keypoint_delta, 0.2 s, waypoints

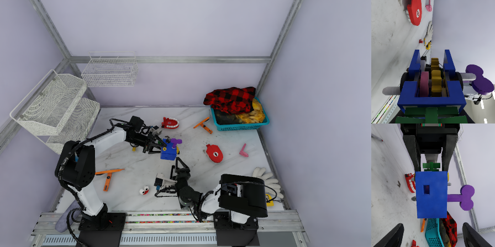R -42 707 316, -29 1 96, 30 -95 9, 74. L -107 697 393, 93 26 -24, 30 -95 11, 47. Camera 883, 0 79 62, 100 -1 0

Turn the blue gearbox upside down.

R500500500499505500501496500 L500500500487543495513458505
